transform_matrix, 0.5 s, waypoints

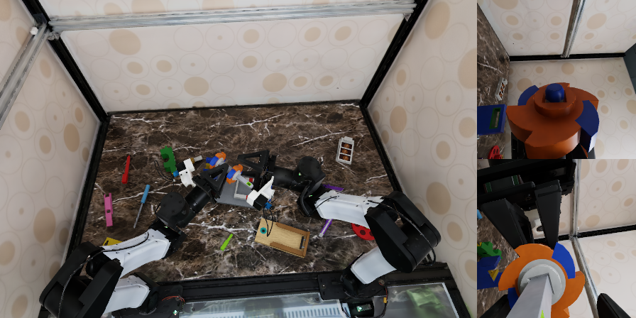R 296 11 247, 31 95 8, 10 -11 99, 73. L 295 58 241, 71 -70 11, -8 8 99, 19. Camera -113 46 927, 54 -4 -84, -7 -100 0
right matrix: -0.946 0.096 0.310 0.296 0.299 -0.114 0.947 0.011 0.126 0.989 0.080 0.247; gripper: 0.073
left matrix: 0.701 -0.083 0.708 0.295 0.713 0.080 -0.696 0.058 0.001 0.993 0.115 0.241; gripper: 0.019

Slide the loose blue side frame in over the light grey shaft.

right matrix: -0.965 0.115 0.234 0.275 0.224 -0.100 0.970 -0.008 0.135 0.988 0.071 0.240; gripper: 0.074
left matrix: 0.687 -0.087 0.721 0.296 0.727 0.083 -0.682 0.060 0.000 0.993 0.120 0.242; gripper: 0.000
